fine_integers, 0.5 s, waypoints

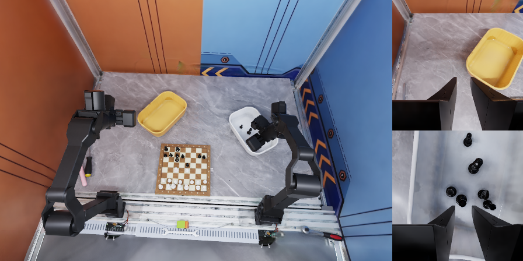R 331 -303 71, 20 16 -97, 62 -79 -1, 21. L 327 304 235, 67 0 -75, 0 -100 0, 17. Camera -105 -19 940, 47 1 -88, 5 -100 1
33126,-30270,7068,-28664,-9859,-3670,2133,32715,30421,23533,-29329,4,-11200,1736

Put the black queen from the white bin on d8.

33611,-29893,4599,-28689,-9809,-3682,2138,32712,30422,23525,-29330,18,-11185,1741
